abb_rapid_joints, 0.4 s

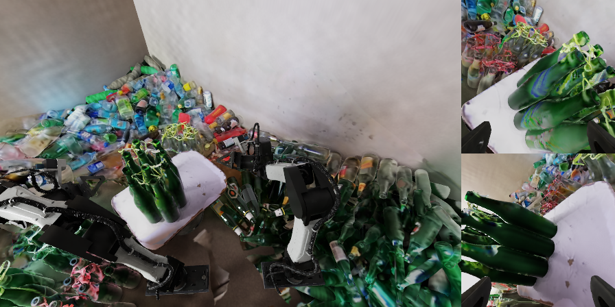R joints 11 107 57 20 -60 32, 400 29 157, 25 94 -25, 45 -34 -82, 93. L joints 70 109 102 -92 63 65, 253 462 263, 81 -37 -46, -9 -85 52, 94. Camera -110 31 827, 64 -4 -77, -5 -100 1
T_ROB_R: MoveAbsJ [11.2,107.1,57.1,20.0,-60.0,31.7], vmax, fine, tool0;
T_ROB_R: g_MoveTo 93.4;
T_ROB_L: MoveAbsJ [70.1,108.8,102.2,-92.1,62.5,64.5], vmax, fine, tool0;
T_ROB_L: g_MoveTo 93.5;

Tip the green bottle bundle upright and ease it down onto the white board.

Stop;
